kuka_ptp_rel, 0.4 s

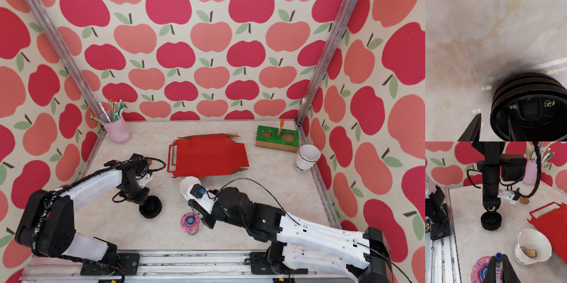R joints 67 50 37 -10 1 -1, 135 -6 231, 39 84 -39, 91 -41 3, 6. L joints -17 85 51 -56 1 0, 222 232 51, 0 -1 -100, -31 -95 1, 29. Camera -139 -82 861, 65 1 -76, -1 -100 -2

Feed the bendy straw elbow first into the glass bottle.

R: PTP_REL {A1 -0.20, A2 0.11, A3 0.11, A4 -0.06, A5 -0.37, A6 0.26}
R: GRIP(0.0)
L: GRIP(29.2)
